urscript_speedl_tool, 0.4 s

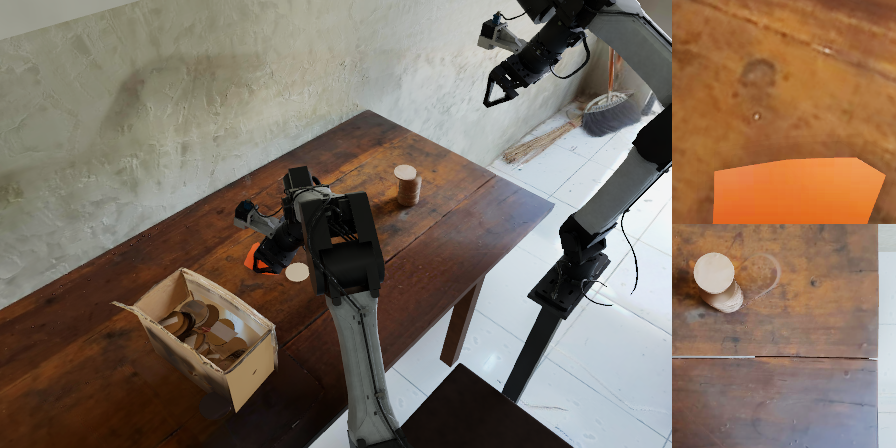R 337 505 916, -33 89 33, 70 0 71, 95. L -146 794 728, -56 81 18, 35 4 94, 64. Camera 812, 1 69 72, 100 -1 0

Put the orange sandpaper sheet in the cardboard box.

speedl(in_tool([0.000, 0.000, 0.000, 0.00, 0.00, 0.00]), a=5) # right
rq_move(0) # right
speedl(in_tool([0.124, -0.140, -0.184, -0.32, -0.18, 1.00]), a=5) # left
rq_move(153) # left
